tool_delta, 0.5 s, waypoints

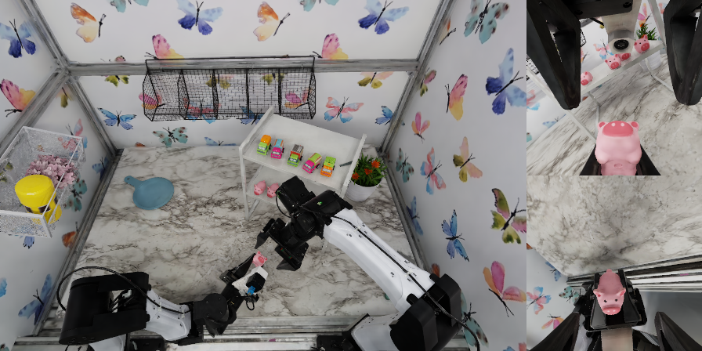R 14 692 306, -53 85 -8, 74 41 -54, 69. L -21 740 311, 53 3 85, 73 49 -47, 23. Camera 893, 0 77 63, 100 0 0

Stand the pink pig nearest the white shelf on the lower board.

R500492530507499499501 L499500500500500500497
